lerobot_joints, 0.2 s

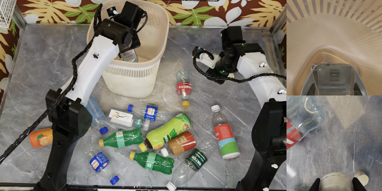R joints 7 116 96 -53 -5 -52, 452 -239 98, 27 11 -96, 82 -55 17, 39. L joints -27 136 142 -67 -14 -44, 526 93 175, 53 4 -85, 33 -93 16, 52. Camera -20 20 912, 42 0 -91, 2 -100 1
{"right_j1.pos": 6.7, "right_j2.pos": 115.7, "right_j3.pos": 95.7, "right_j4.pos": -53.1, "right_j5.pos": -5.4, "right_j6.pos": -51.6, "right_grip.pos": 41, "left_j1.pos": -27.4, "left_j2.pos": 136.3, "left_j3.pos": 141.8, "left_j4.pos": -66.6, "left_j5.pos": -14.4, "left_j6.pos": -44.2, "left_grip.pos": 55}

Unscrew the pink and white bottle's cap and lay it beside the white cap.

{"right_j1.pos": 5.3, "right_j2.pos": 130.6, "right_j3.pos": 114.9, "right_j4.pos": -67.7, "right_j5.pos": 2.0, "right_j6.pos": -48.1, "right_grip.pos": 0, "left_j1.pos": -28.9, "left_j2.pos": 140.2, "left_j3.pos": 143.3, "left_j4.pos": -67.1, "left_j5.pos": -17.7, "left_j6.pos": -45.8, "left_grip.pos": 12}
